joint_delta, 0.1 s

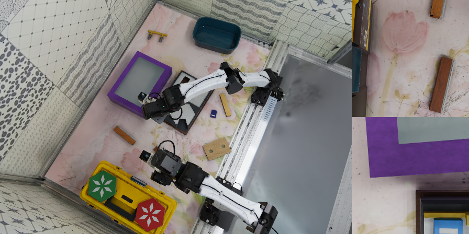R joints 48 147 143 -69 17 51, 409 82 85, 39 2 -92, -9 -99 -5, 2. L joints -5 61 60 -56 -4 -3, 271 297 205, 52 1 -85, 0 -100 0, 66. Camera 158 376 1189, 14 -28 -95, -89 -45 0

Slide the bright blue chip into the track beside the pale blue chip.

R497519497487494504498 L500500500500500500499
